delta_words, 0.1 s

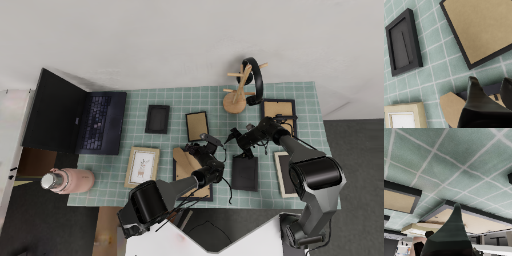R 100 837 135, -56 80 -22, 49 11 -86, 66. L -61 818 147, -36 76 53, 75 58 -32, 29. Camera 893, -9 96 27, 100 9 0

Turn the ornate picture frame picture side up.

R right 36 up 2 near 12 tipaway 1 ccw 5 tipright 1 open 2 L right 37 down 10 away 12 tipnear 1 cw 3 tipright 4 close 1
